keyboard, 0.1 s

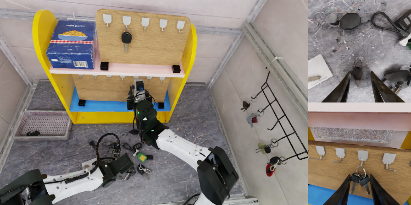R -1 569 476, -22 3 98, 98 -4 22, 42. L -72 846 210, 2 92 40, 100 1 -8, 42. Camera 861, 11 81 58, 99 -14 0

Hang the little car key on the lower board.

R> x5 L> x1
